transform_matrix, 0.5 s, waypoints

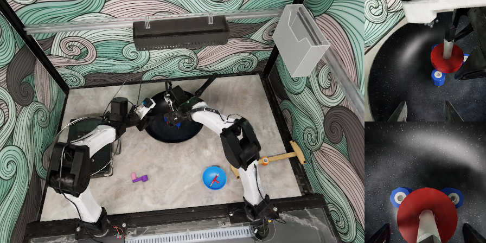R 442 -28 97, 42 24 -88, 50 -87 0, 78. L 439 82 131, 50 -68 -53, -85 -52 -13, 40. Camera -116 -31 968, 52 -2 -86, -9 -100 -3
right matrix: 0.758 0.499 0.420 0.442 0.438 -0.866 0.241 -0.028 0.484 0.001 -0.875 0.097; gripper: 0.078
left matrix: 0.185 -0.845 0.501 0.439 -0.517 -0.518 -0.682 0.082 0.836 -0.133 -0.533 0.131; gripper: 0.040

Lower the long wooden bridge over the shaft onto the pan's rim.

right matrix: 0.849 0.198 0.489 0.396 0.159 -0.980 0.121 -0.083 0.504 -0.025 -0.864 0.161; gripper: 0.045
left matrix: 0.184 -0.845 0.502 0.439 -0.516 -0.517 -0.682 0.082 0.836 -0.134 -0.532 0.131
